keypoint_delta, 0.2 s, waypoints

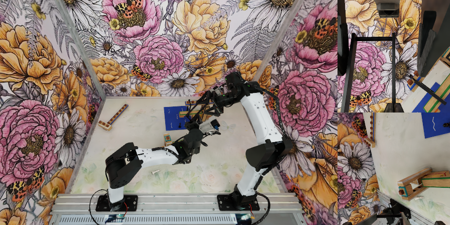R 174 550 494, -76 63 17, 61 78 -14, 76. L 150 581 463, 21 -3 98, 62 78 -11, 3. Camera 866, 1 77 64, 100 -1 0

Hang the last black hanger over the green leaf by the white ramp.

R491492494503501504498495512 L500500500497496500503503499
